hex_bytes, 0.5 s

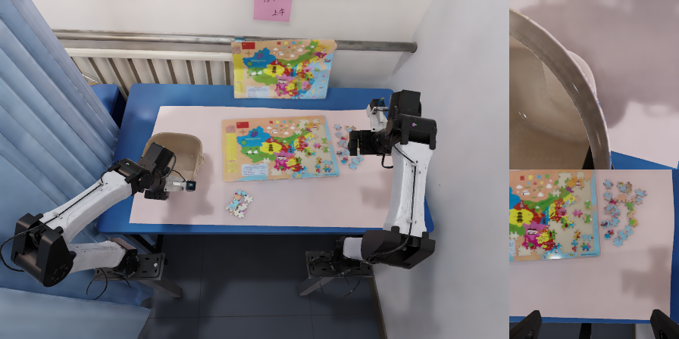R 339 687 467, -1 90 44, 100 1 2, 95. L -275 866 424, 2 93 36, -9 36 -93, 3. Camera 981, 2 87 49, 100 -2 0

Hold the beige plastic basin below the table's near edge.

7D1379AC6BD6A0937D000C35CD663E8017F07ABFFF
